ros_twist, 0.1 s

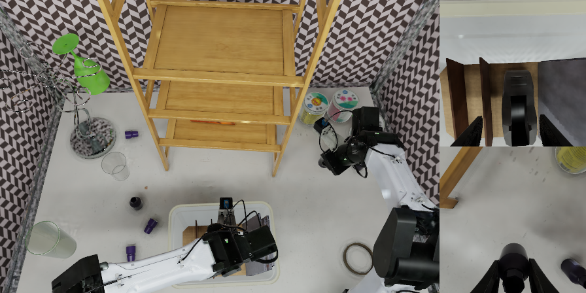R 409 -316 99, 31 18 -93, 57 -82 3, 33. L 182 -18 100, 36 -1 -93, 0 -100 1, 61. Camera 15 -3 941, 47 0 -88, -2 -100 -1

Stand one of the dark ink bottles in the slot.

right_twist: {linear: {x: -0.133, y: 0.079, z: 0.035}, angular: {x: -0.01, y: -0.04, z: 0.32}}
right_gripper: {position: 0.030}
left_twist: {linear: {x: 0.060, y: 0.091, z: 0.064}, angular: {x: 0.05, y: 0.09, z: -0.20}}
left_gripper: {position: 0.060}
